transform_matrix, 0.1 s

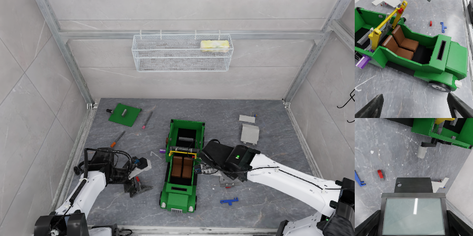R 242 -117 182, 51 -17 -85, 86 10 50, 86. L 222 184 124, 21 -79 -57, -97 -26 -1, 89. Camera -111 65 899, 63 0 -78, 0 -100 0
right matrix: -0.001 0.863 0.506 0.242 0.980 0.101 -0.170 -0.117 -0.198 0.496 -0.846 0.182; gripper: 0.086
left matrix: 0.141 -0.967 0.214 0.222 -0.554 -0.256 -0.792 0.184 0.821 -0.007 -0.571 0.124; gripper: 0.089

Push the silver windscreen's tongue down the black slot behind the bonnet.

right matrix: -0.210 0.847 0.489 0.233 0.930 0.327 -0.166 -0.091 -0.300 0.420 -0.857 0.180; gripper: 0.045
left matrix: 0.142 -0.967 0.213 0.222 -0.554 -0.256 -0.792 0.184 0.820 -0.006 -0.572 0.124; gripper: 0.090
